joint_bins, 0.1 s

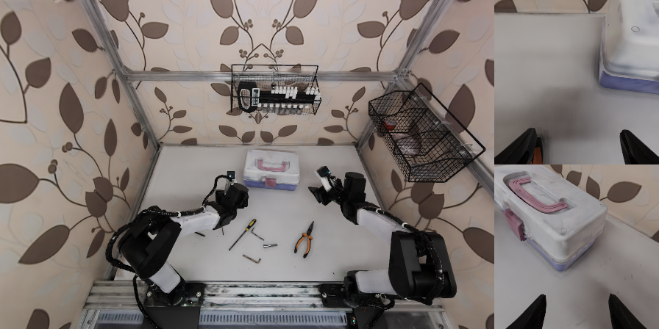R joints 0 80 37 10 -25 -28, 380 -234 139, 76 42 -50, 56 -81 17, 61. L joints -40 93 45 2 -31 -26, 361 115 106, 80 0 -61, 0 -100 0, 80. Camera -127 45 885, 64 1 -77, 1 -100 -1

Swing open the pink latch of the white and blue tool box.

129 133 139 115 124 120 162 122 134 138 121 126 125 216
